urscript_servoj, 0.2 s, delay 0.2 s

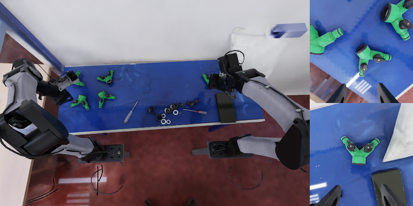R joints 14 81 53 -41 11 24, 307 -261 102, 38 -9 -92, -21 -98 0, 64. L joints 35 94 71 -62 13 83, 267 457 109, 17 -13 -98, -74 -67 -3, 48. Camera -19 53 802, 32 -1 -95, -3 -100 0
servoj([0.2430, 1.4088, 0.9267, -0.7088, 0.1888, 0.4227]) # right
rq_move(78) # right
servoj([0.6068, 1.6420, 1.2340, -1.0875, 0.2208, 1.4436]) # left
rq_move(123) # left

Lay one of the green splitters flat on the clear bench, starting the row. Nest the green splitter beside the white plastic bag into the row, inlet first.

servoj([0.2690, 1.4724, 0.8919, -0.6028, 0.2299, 0.4977]) # right
rq_move(81) # right
servoj([0.6177, 1.7031, 1.2029, -1.0495, 0.1974, 1.5662]) # left
rq_move(125) # left
